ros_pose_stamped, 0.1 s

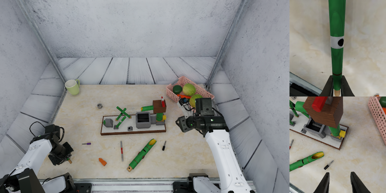R 266 -245 224, 52 34 -78, 43 -90 -11, 34. L 152 357 45, 5 2 -100, 72 -69 2, 13. Camera -127 -64 881, 65 0 -76, -1 -100 0
right_pose: {position: {x: 0.2664, y: -0.2448, z: 0.2244}, orientation: {x: -0.925, y: -0.190, z: -0.305, w: 0.120}}
right_gripper: {position: 0.0340}
left_pose: {position: {x: 0.1517, y: 0.3565, z: 0.0449}, orientation: {x: -0.920, y: -0.391, z: -0.025, w: 0.001}}
left_gripper: {position: 0.0128}

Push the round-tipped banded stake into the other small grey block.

right_pose: {position: {x: 0.2635, y: -0.2071, z: 0.2318}, orientation: {x: -0.932, y: -0.201, z: -0.264, w: 0.148}}
right_gripper: {position: 0.0341}
left_pose: {position: {x: 0.1967, y: 0.3522, z: 0.0552}, orientation: {x: -0.933, y: -0.351, z: -0.084, w: 0.002}}
left_gripper: {position: 0.0000}
